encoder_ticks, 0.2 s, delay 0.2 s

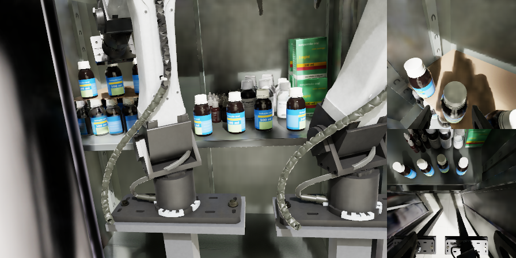R joints 26 65 91 -91 11 23, 196 -66 289, 46 0 -89, 2 -100 1, 93. L joints 33 82 54 7 -1 -1, 378 377 215, 77 52 -36, 56 -83 1, 49. Camera -406 1 248, 94 20 -29, 18 -98 -10
2347,2788,3088,1007,2178,2306,93,2421,2980,2661,2124,2033,2039,49

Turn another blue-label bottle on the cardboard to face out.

2347,2788,3088,1007,2178,2306,93,2414,3024,2693,2136,2026,2036,49
